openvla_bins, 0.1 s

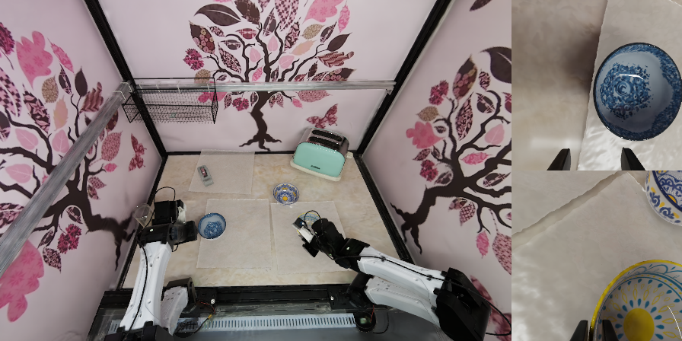R 193 268 846, -39 5 92, 65 -69 32, 10. L -247 234 786, 11 23 97, 96 -26 -5, 38. Camera 880, 1 -65 -76

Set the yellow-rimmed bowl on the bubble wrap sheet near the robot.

128 128 128 128 128 128 82 128 128 128 128 128 128 101
